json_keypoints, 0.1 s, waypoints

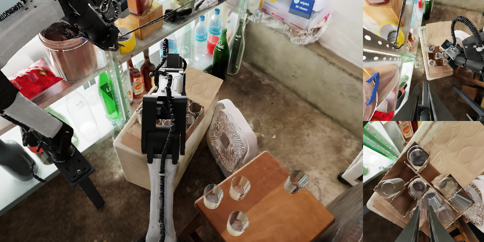R 381 161 112, 17 29 -94, 85 -53 -1, 17. L 284 294 362, 40 7 -91, 18 -98 0, 18. Camera -32 -327 960, 39 40 -83, 72 -69 0
{"right": {"points": [360.9, 126.0, 225.2, 365.6, 170.5, 112.3, 397.3, 150.8, 112.1]}, "left": {"points": [235.9, 285.3, 471.9, 287.2, 274.9, 362.3, 280.5, 312.1, 362.1]}}

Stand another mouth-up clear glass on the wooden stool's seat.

{"right": {"points": [358.5, 128.0, 206.8, 360.4, 170.8, 93.1, 392.7, 151.5, 92.6]}, "left": {"points": [236.0, 285.1, 472.0, 287.2, 274.9, 362.3, 280.3, 312.7, 362.3]}}
